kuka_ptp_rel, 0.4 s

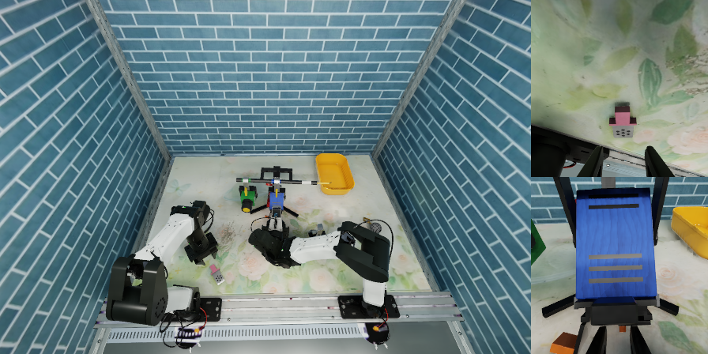R joints 66 110 57 7 65 42, 303 5 91, 94 -10 -32, -9 -100 2, 21. L joints -7 76 47 -71 9 -41, 150 260 66, -20 -14 -97, 57 -82 0, 37. Camera -127 61 877, 64 -2 -77, -2 -100 1

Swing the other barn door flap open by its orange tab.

R: PTP_REL {A1 -1.49, A2 0.86, A3 -0.11, A4 3.12, A5 -1.01, A6 -2.40}
R: GRIP(19.7)
L: GRIP(37.2)
